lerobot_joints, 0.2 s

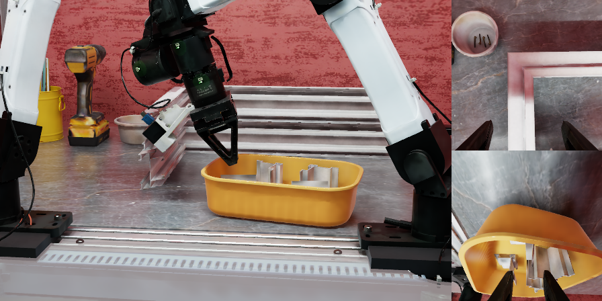R joints 67 120 98 -85 8 -28, 153 -13 90, 2 -34 -94, 99 10 -2, 28. L joints -28 109 103 -57 -11 -24, 426 114 196, 48 -4 -88, -3 -100 3, 67. Camera -870 -114 351, 96 10 -24, 10 -99 0
{"right_j1.pos": 66.8, "right_j2.pos": 119.9, "right_j3.pos": 98.2, "right_j4.pos": -85.5, "right_j5.pos": 8.5, "right_j6.pos": -27.8, "right_grip.pos": 31, "left_j1.pos": -27.7, "left_j2.pos": 109.5, "left_j3.pos": 103.2, "left_j4.pos": -56.6, "left_j5.pos": -10.9, "left_j6.pos": -24.4, "left_grip.pos": 74}

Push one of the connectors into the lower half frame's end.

{"right_j1.pos": 66.8, "right_j2.pos": 119.9, "right_j3.pos": 98.2, "right_j4.pos": -85.5, "right_j5.pos": 8.5, "right_j6.pos": -27.8, "right_grip.pos": 30, "left_j1.pos": -27.7, "left_j2.pos": 109.2, "left_j3.pos": 102.5, "left_j4.pos": -59.2, "left_j5.pos": -11.7, "left_j6.pos": -24.8, "left_grip.pos": 75}
